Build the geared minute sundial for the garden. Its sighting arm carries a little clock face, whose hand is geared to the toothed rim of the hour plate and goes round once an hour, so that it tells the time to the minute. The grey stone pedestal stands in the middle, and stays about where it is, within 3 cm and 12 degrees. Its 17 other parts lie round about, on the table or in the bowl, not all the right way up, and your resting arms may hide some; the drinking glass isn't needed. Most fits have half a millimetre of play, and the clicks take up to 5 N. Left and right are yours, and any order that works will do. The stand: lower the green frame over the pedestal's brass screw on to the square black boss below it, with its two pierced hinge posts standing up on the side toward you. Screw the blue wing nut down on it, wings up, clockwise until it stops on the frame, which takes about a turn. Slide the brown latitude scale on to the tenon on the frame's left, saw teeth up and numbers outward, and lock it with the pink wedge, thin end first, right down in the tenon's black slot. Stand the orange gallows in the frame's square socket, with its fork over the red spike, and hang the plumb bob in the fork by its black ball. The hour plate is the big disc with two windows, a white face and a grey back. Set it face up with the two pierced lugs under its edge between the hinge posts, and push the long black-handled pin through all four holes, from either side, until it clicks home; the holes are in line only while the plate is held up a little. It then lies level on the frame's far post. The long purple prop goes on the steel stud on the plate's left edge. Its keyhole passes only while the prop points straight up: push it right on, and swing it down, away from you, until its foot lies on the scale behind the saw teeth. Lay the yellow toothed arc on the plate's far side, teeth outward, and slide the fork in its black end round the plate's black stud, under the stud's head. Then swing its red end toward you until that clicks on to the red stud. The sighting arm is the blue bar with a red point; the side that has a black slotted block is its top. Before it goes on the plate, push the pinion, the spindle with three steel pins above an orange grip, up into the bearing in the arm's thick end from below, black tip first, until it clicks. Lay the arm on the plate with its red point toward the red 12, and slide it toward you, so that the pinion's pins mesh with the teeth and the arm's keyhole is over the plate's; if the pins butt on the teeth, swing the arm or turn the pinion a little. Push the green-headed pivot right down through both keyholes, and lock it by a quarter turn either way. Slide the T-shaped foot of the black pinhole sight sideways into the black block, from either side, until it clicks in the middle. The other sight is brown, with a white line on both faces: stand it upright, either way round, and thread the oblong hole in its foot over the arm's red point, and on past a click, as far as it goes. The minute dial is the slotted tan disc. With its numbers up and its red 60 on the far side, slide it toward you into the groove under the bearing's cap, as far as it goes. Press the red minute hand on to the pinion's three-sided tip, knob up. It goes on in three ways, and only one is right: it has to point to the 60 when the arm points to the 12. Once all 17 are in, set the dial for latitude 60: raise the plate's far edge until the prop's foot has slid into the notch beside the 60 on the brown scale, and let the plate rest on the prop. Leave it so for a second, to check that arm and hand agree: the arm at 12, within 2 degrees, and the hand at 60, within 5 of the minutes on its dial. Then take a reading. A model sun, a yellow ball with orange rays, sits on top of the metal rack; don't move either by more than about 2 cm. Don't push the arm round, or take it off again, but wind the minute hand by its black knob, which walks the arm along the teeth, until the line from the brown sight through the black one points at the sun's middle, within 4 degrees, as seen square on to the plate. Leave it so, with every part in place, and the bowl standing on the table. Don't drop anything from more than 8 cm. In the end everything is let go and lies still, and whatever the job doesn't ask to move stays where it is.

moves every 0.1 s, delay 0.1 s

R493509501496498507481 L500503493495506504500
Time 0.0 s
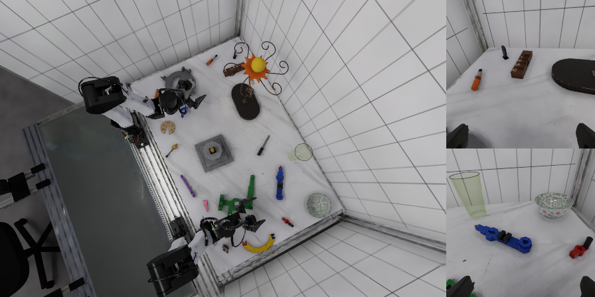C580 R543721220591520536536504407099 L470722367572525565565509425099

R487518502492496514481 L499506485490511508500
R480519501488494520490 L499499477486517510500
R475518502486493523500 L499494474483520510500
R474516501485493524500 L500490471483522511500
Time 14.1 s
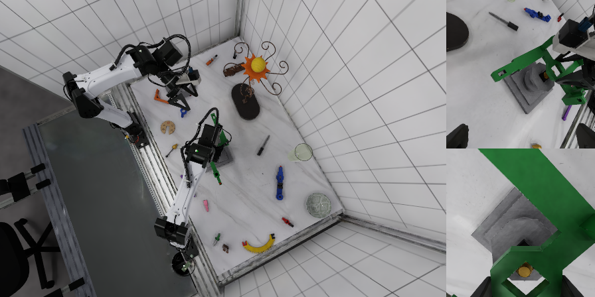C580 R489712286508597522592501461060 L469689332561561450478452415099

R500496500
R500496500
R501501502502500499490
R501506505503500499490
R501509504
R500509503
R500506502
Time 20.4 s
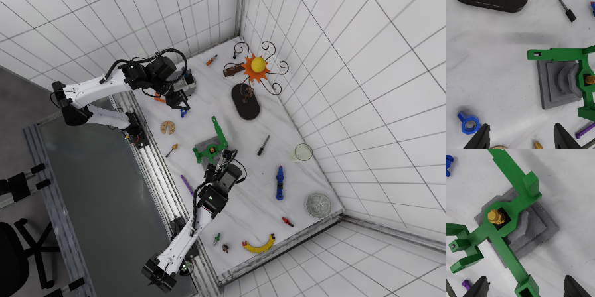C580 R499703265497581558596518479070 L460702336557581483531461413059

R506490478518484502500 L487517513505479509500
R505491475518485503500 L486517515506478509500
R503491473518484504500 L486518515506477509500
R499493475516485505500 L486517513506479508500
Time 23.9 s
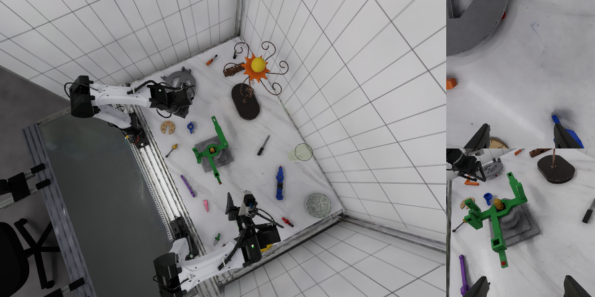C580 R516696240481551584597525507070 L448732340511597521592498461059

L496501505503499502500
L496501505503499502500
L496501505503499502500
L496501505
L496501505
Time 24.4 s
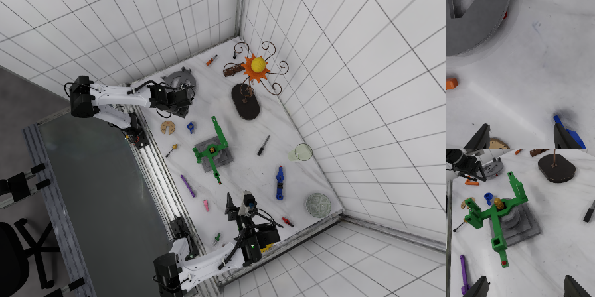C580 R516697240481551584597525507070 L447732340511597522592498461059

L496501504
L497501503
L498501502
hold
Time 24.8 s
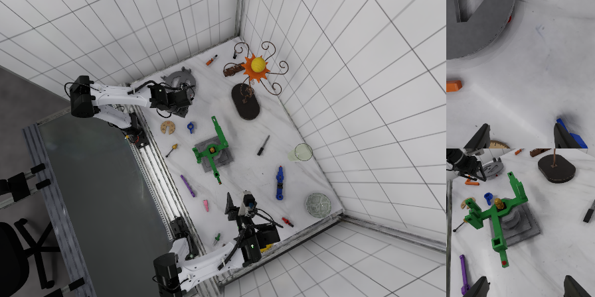C580 R516696240481551584597525507070 L447732341510597524592500461059

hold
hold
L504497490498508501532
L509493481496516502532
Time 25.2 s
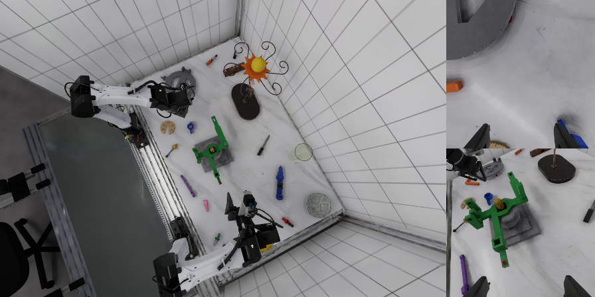C580 R516696240481551584597525507070 L447732341510597524592500461074

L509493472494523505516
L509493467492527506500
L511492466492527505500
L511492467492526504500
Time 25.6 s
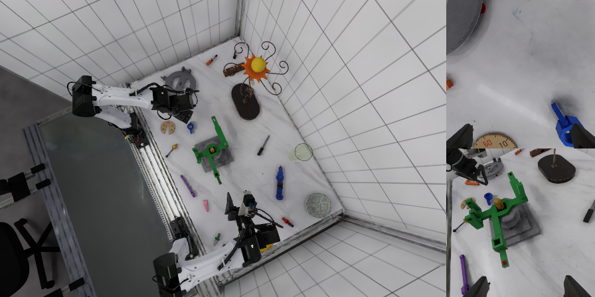C580 R516696240481551584597525507070 L449731334508598518581504441090

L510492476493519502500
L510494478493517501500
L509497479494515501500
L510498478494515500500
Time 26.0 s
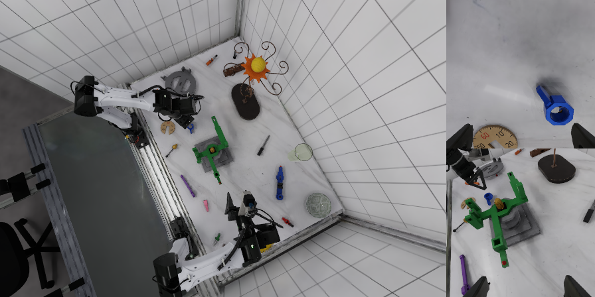C580 R516696240481551584597525507070 L451731329508599512569504428090

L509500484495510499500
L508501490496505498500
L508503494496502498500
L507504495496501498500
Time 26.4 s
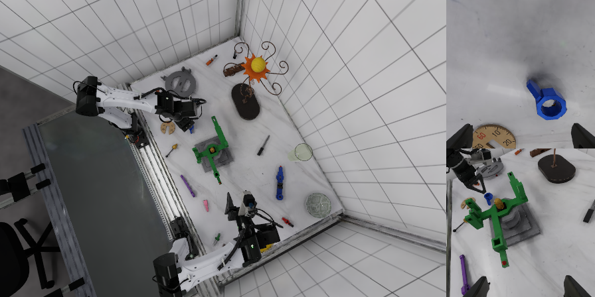C580 R516696240481551584597525507070 L452732327507599510564503423090

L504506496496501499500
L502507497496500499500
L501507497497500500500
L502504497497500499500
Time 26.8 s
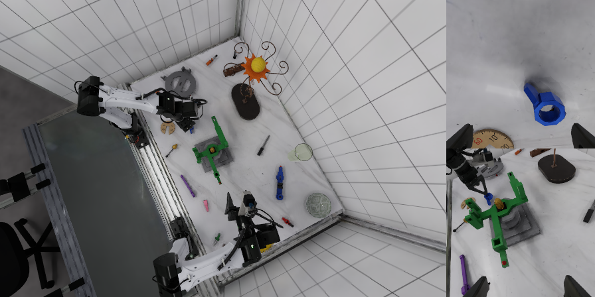C580 R516696240481551584597525507070 L452734327507599509564503423090

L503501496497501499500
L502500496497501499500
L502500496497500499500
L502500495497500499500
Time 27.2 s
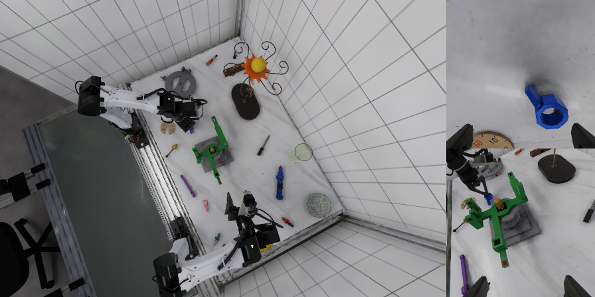C580 R516696240481551584597525507070 L452735327507599509564503423090

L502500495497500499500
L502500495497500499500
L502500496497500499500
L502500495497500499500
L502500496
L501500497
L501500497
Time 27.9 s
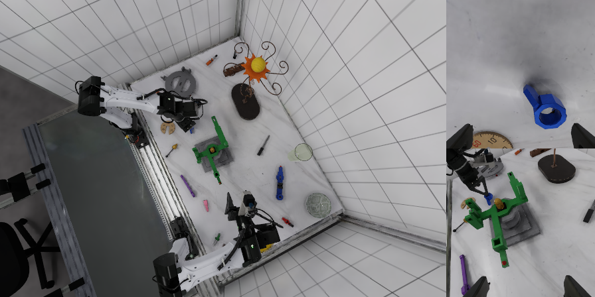C580 R516696240481551584597525507070 L452735326507599508564501423090

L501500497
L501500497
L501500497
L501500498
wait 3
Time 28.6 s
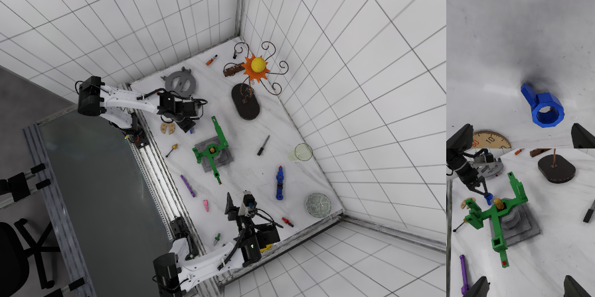C580 R516696240481551584597525507070 L452735326508599507564500423090

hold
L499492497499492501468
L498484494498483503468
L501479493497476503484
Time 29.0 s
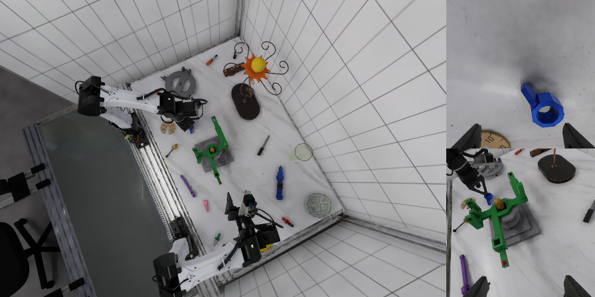C580 R516696240481551584597525507070 L452734326506600506568500427059

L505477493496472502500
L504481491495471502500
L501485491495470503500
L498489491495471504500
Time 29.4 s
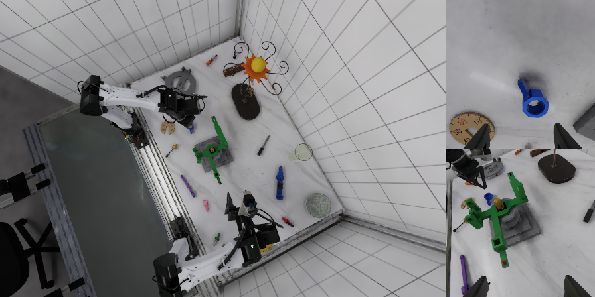C580 R516696240481551584597525507070 L455728325505600504585498448058

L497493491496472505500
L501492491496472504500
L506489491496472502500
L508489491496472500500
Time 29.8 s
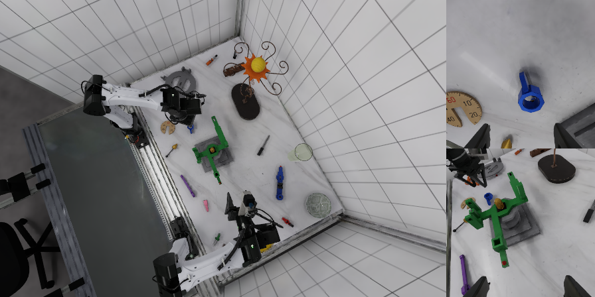C580 R516696240481551584597525507070 L455727323501600500596499473058

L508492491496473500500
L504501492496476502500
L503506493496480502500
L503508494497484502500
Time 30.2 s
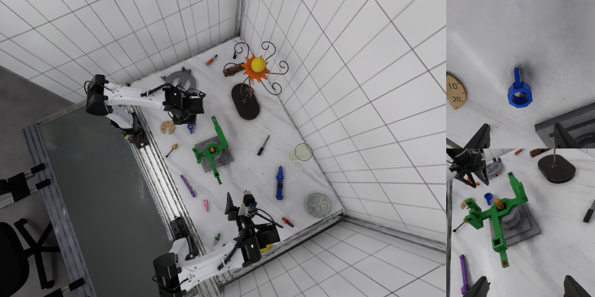C580 R516696240481551584597525507070 L457727322501600497600498496058

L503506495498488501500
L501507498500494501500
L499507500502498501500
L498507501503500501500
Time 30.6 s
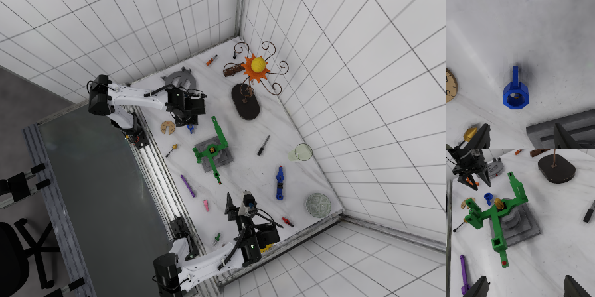C580 R516696240481551584597525507070 L459729321502600496600498505058

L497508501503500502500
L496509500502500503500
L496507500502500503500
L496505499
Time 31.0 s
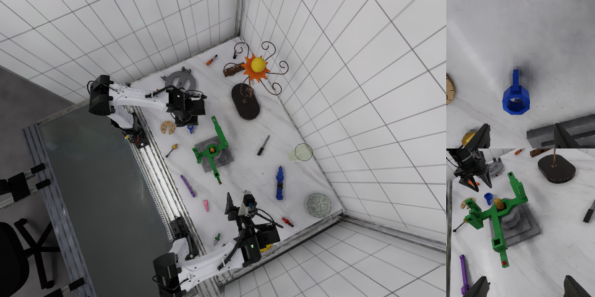C580 R516696240481551584597525507070 L458731322502600497600499505058

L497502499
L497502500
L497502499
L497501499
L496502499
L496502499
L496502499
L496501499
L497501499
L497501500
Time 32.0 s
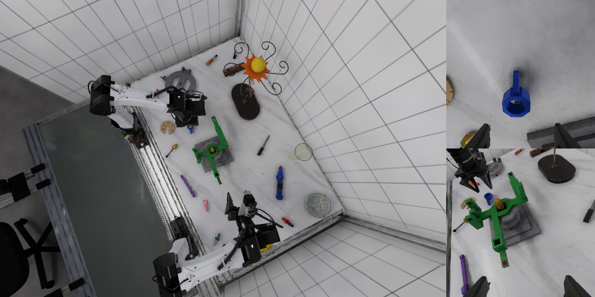C580 R516696240481551584597525507070 L458731321502600497600498505058

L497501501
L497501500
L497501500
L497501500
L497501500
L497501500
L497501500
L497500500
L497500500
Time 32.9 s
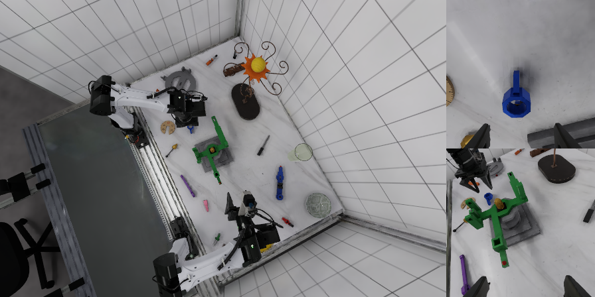C580 R516696240481551584597525507070 L458732321501600498600499505058

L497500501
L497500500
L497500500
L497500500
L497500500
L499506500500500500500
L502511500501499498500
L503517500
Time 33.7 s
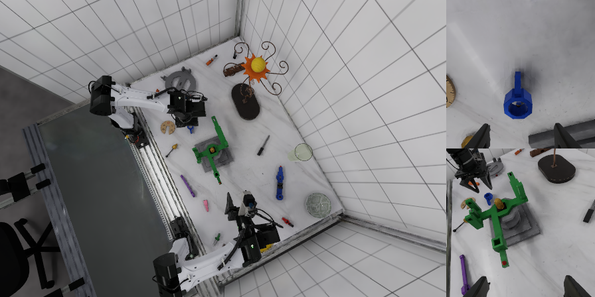C580 R516696240481551584597525507070 L457733321500600498600500505058

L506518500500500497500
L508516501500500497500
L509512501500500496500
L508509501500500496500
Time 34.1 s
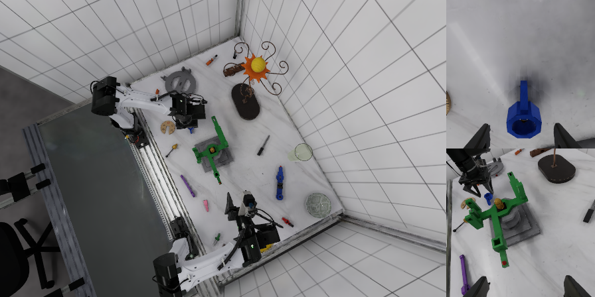C580 R516696240481551584597525507070 L457739321499600499600501505058

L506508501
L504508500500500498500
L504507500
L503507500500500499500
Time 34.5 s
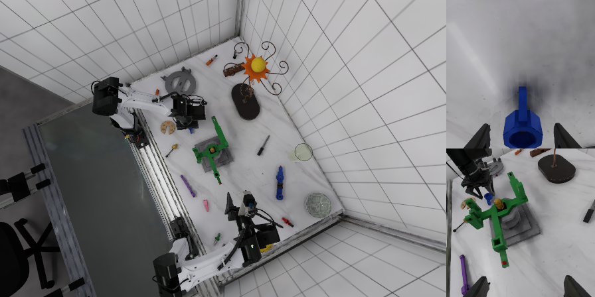C580 R516696240481551584597525507070 L457741321500600499600500505058

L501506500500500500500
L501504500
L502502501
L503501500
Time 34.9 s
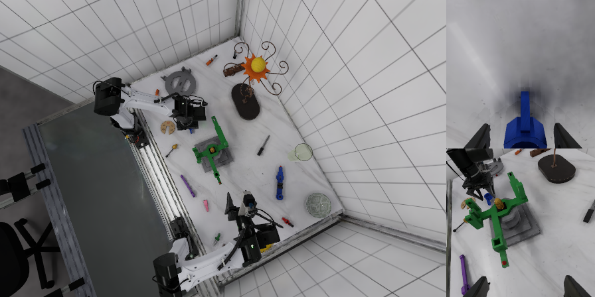C580 R516696240481551584597525507070 L456743321499600499600501505058

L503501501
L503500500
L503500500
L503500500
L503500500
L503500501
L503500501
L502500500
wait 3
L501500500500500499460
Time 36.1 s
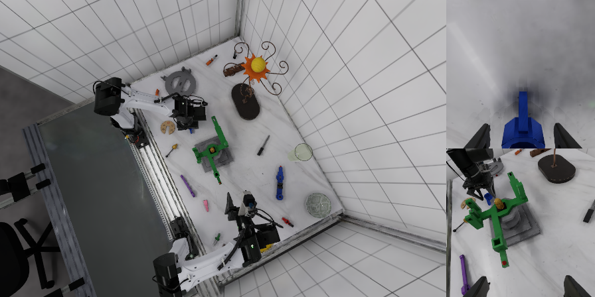C580 R516696240481551584597525507070 L457743321499600499600501505058

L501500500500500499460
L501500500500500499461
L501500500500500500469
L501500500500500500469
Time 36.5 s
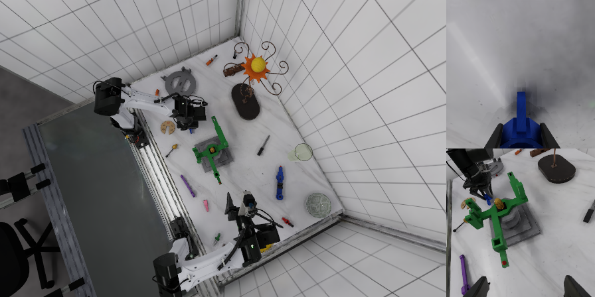C580 R516696240481551584597525507070 L457743321500600499600500505033

L501500500500500500469
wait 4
R495497503499503507463 L498485499
R490493507499507513463 L496470499499500501490
R489492507499507514482 L496465498
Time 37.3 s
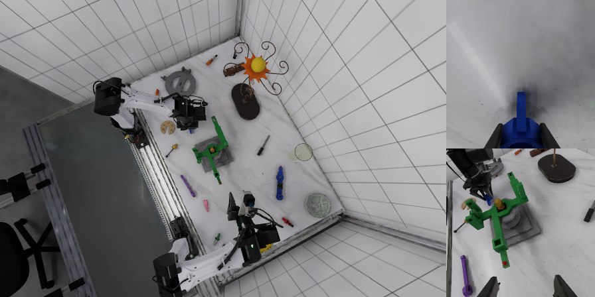C580 R515696241480551584595529505033 L456742321498600499600502505033

R489489507499509515500 L502457493496500494490
R491488507499509516500 L505453486494500489490
R490488507499510518500 L507450481491500486490
R488486508499511521500 L514450476489501481490
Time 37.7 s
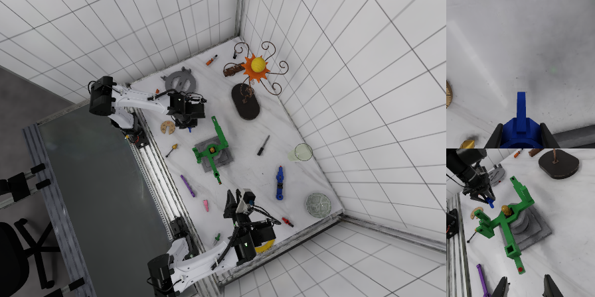C580 R511694243480550584590543497033 L458731319505600496600495505033

R486484509499513524500 L517453473488501477490
R485482509500513525500 L518454470488502474490
R485482509500513526500 L521454469488502471490
R492486506500509519500 L515467477490501478490
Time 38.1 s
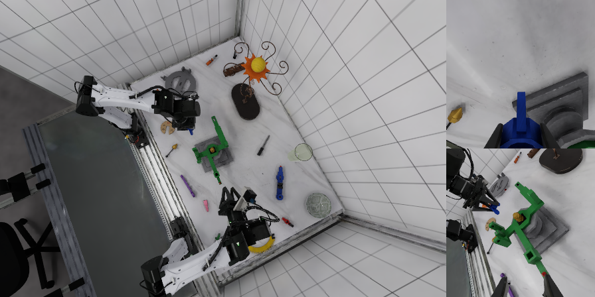C580 R506689245479547585578561485033 L462719312526596487597475505033

R492487506500509519500 L516467477490501478490
R490487507500509520500 L519465476489502476490
R486483508500510522500 L521458471488503471490
R484481507500510524500 L522452469487503468490
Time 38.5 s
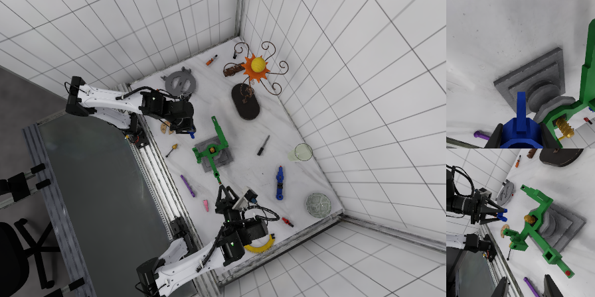C580 R502687246477545586562575477033 L465712306542589481591458506033

R485481507499510525500 L524450469487503466490
R486483507499510526500 L524449469487503466490
R485484507498509526500 L525449471487502465490
R485484507499509526500 L525446472487501464490
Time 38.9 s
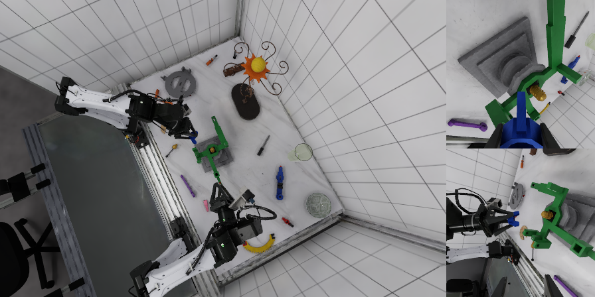C580 R496682248475541587539587470033 L469704297562573472578438510033

R485484507499509525500 L525444472487501463490
R485484507499509525500 L525441473487501462490
R486483508499508523500 L523438474486501461490
R487483510499508522500 L521436475486501460490
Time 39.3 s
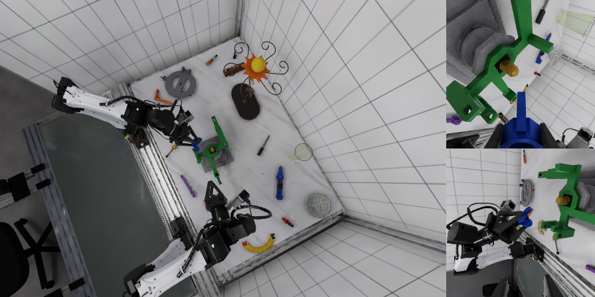C580 R490678250472537588514593465033 L474698289577553464561422515033

R489490515499506516500 L520436474485501459490
R491497520499504512500 L520436473485501459490
R498499517500503506500 L518436474485501459490
R506499511500504501500 L515437476484501460490
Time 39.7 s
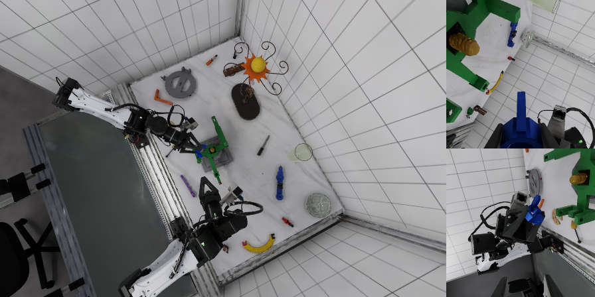C580 R483677254467534588497593463033 L479692279587528459539411523033

R511497506501504498500 L511438479485501460490
R510498504501504496500 L507438481485501461490
R510498503501503496500 L502442488487501467490
R509499503501503496500 L499450492490501474490
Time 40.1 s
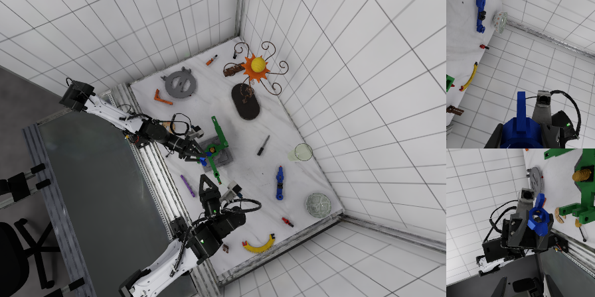C580 R484676255468534588495593463033 L483688272590504456519407530033

R508499502501502496500 L498457496492501479490
R508499502501502496500 L498467495494501482490
R508499502501502496500 L498475495496501486490
R507499503501502496500 L497477495497501487490
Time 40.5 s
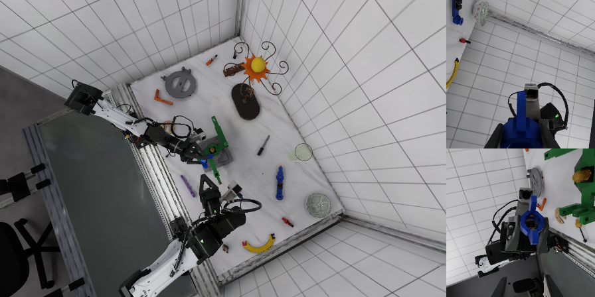C580 R484676255468534589495593463033 L485686270590495456512407534033

R507499503501502496500 L496477496497501487490
R507499502501502496500 L496478496497502487490
R508499502501502495500 L496480496498502488490
R508499502501502495500 L495478497498502488490
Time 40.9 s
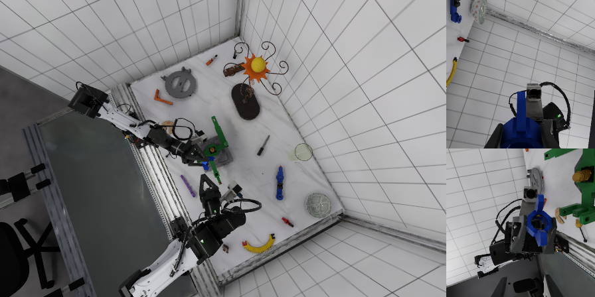C580 R484676255468534589495593463033 L486687268589494456510407534033

R507499502501502495500 L494475498498501488490
R508499502501502495500 L494474499498501488490
R508499502501502495500 L494474500498501489490
R508499502501502495500 L494476501498501490490
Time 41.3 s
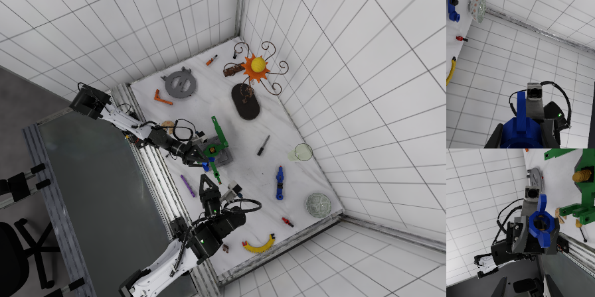C580 R484676255468534589495593463033 L486687268589492455509407535033

R507499502501502495500 L494477501498501490490
R507499502501502495500 L494477501498501490490
R507499502501502496500 L494476501498501490490
R506499502501501496500 L494476501498501490490
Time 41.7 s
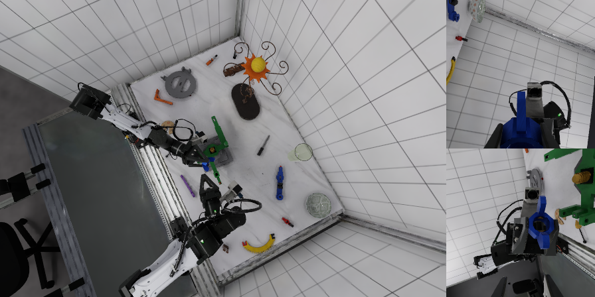C580 R484676255469534589495593463033 L486687268589492455509407535033

R506499502501501496500 L494476501498501490490
R505499502501501497500 L494476501498501490490
R505499502501501497500 L494477501498501490490
R505499502501501497500 L495478501498501491490
R505499502501501496500 L495481501499501492490
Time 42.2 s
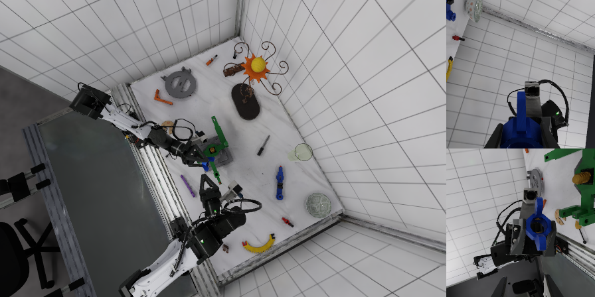C580 R484676255469534589496593463033 L485685268589489455506407535033

R506499502501501497500 L496483501499501493490
R505500502501501497500 L496484501499501494490
R505500501500501497500 L496484501499501494490
R504500501 L496485501499501494490
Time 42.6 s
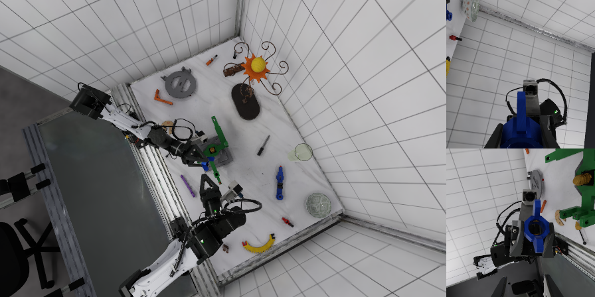C580 R485676255469534589496593464033 L485685268589489455506406535033

R504500501 L496485501499501494490
R504500501 L496485501498501494490
R504500501 L496485501498501494490
R503500501 L496485501498501495490
R503500501 L496486501499501495490
R504500501 L496486500499501495490
